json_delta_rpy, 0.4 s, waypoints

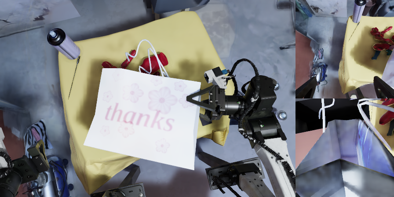R 273 -88 268, 27 96 -10, -18 -5 -98, 92. L 244 366 354, 61 6 -79, 9 -100 -1, 93. Camera 209 16 928, 16 2 -99, -21 -98 -5

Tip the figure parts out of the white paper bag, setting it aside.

{"right": {"position": {"x": 20.3, "y": -27.3, "z": 33.7}, "rotation": {"roll": -7.7, "pitch": -21.3, "yaw": -7.7}, "grip": 0.55}, "left": {"position": {"x": 0.0, "y": 0.0, "z": -0.1}, "rotation": {"roll": 0.0, "pitch": 0.1, "yaw": -0.1}, "grip": 1.00}}
